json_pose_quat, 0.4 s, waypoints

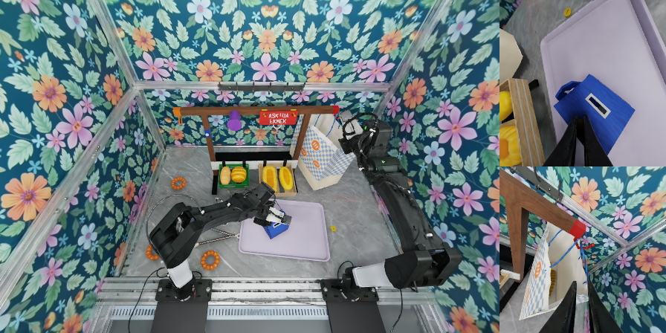R 451 -298 399, 95 -9 -29, 9 -83 55, 18. L 252 -38 95, 16 -57 -81, -86 32 -40, 11. Camera -127 72 901, 63 -1 -78, 0 -100 1
{"right": {"position": [0.451, -0.298, 0.399], "rotation": [0.204, 0.776, 0.206, 0.560], "gripper": 0.018}, "left": {"position": [0.252, -0.038, 0.095], "rotation": [0.085, 0.498, -0.809, 0.300], "gripper": 0.011}}

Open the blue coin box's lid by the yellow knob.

{"right": {"rotation": [0.203, 0.777, 0.206, 0.560]}, "left": {"position": [0.243, -0.040, 0.107], "rotation": [-0.042, 0.468, -0.829, 0.305], "gripper": 0.006}}
